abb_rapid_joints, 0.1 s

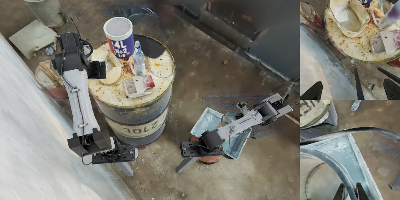R joints -69 161 96 -31 -36 -100, 239 -559 676, 52 30 -80, 48 -87 -2, 18. L joints 12 76 98 -83 5 11, 276 264 1188, 48 1 -88, -1 -100 -1, 92. Camera -198 48 1816, 46 -3 -89, -6 -100 -1
T_ROB_R: MoveAbsJ [-68.8,161.3,95.9,-31.1,-36.1,-99.6], vmax, fine, tool0;
T_ROB_R: g_MoveTo 18.3;
T_ROB_L: MoveAbsJ [11.9,76.4,97.9,-83.0,5.3,11.4], vmax, fine, tool0;
T_ROB_L: g_MoveTo 92.2;

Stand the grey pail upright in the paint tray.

T_ROB_R: MoveAbsJ [-69.9,162.1,97.2,-30.9,-39.4,-100.2], vmax, fine, tool0;
T_ROB_R: g_MoveTo 0.0;
